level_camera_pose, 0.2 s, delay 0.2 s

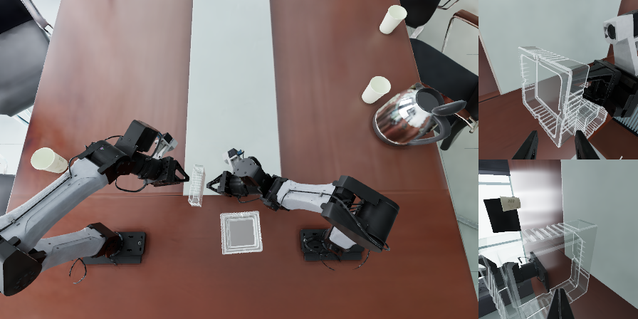R -83 808 168, -87 49 8, 48 87 -6, 1. L -161 738 172, 61 79 -10, 79 -61 1, 37. Camera 874, 1 95 30, 100 -1 0
R479702292413549508548587494001 L460685293561579490579439501037

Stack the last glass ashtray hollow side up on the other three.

R479703292413549508549587494000 L458683294587548490548412496036
